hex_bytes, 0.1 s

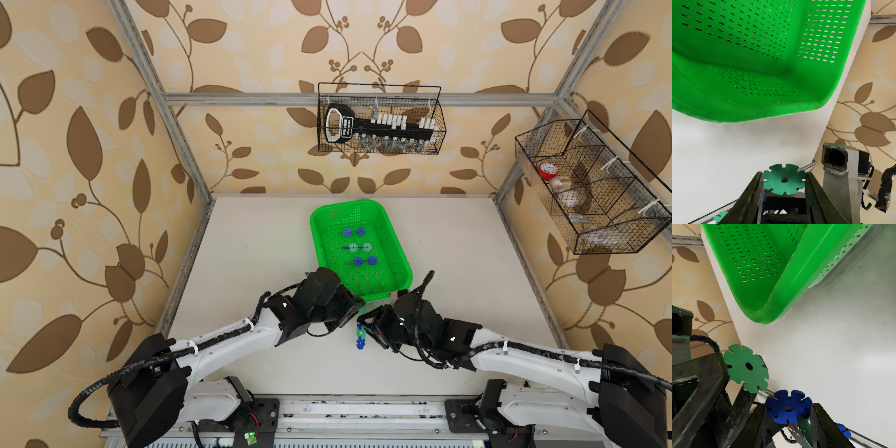R 71 754 296, -71 60 37, 50 80 -34, 31. L 55 739 337, 70 63 34, 53 -78 34, 31. Camera 882, 0 77 64, 100 0 0

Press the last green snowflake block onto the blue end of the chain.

800800800800800800C8B800800800800800800CA0
